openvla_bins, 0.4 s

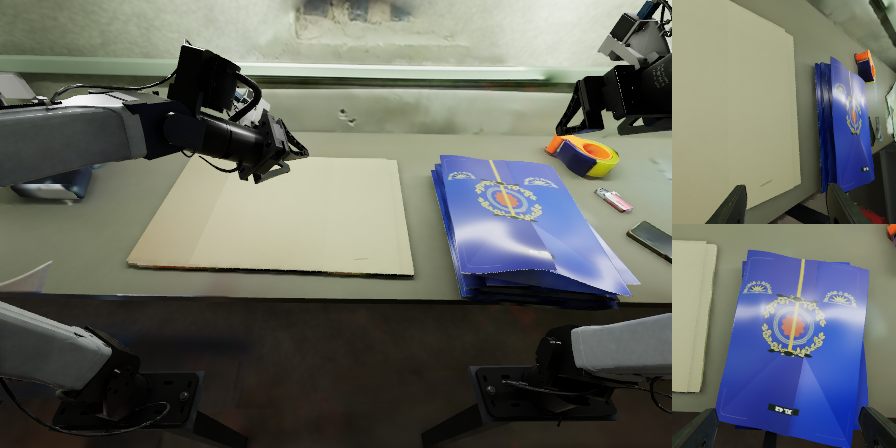R 379 -140 426, -1 19 98, 100 -2 1, 92. L -77 -118 534, 64 4 77, 71 -41 -57, 51. Camera 536, 1 -66 -75

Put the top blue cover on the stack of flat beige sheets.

128 128 128 128 128 128 255 163 131 142 126 147 113 139
